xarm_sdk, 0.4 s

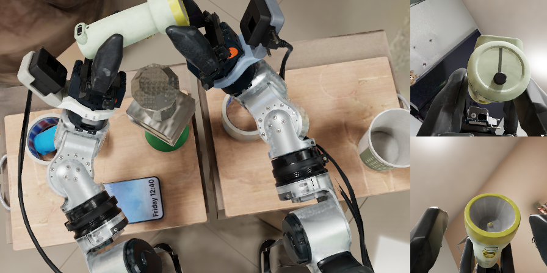R 420 26 401, 43 54 72, 85 1 -52, 75. L 413 90 388, 52 -44 73, -80 2 59, 36. Camera 150 31 920, 24 -4 -97, -15 -99 0
right.set_servo_cartesian([419.6, 26.1, 401.0, -35.9, -26.8, -71.0])
right.set_gripper_position(840)
left.set_servo_cartesian([412.6, 89.6, 387.5, 39.2, -20.2, 72.7])
left.set_gripper_position(407)

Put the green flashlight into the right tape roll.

right.set_servo_cartesian([423.6, 29.1, 403.3, -36.1, -27.0, -71.4])
right.set_gripper_position(847)
left.set_servo_cartesian([412.5, 89.6, 387.7, 39.1, -20.2, 72.7])
left.set_gripper_position(0)
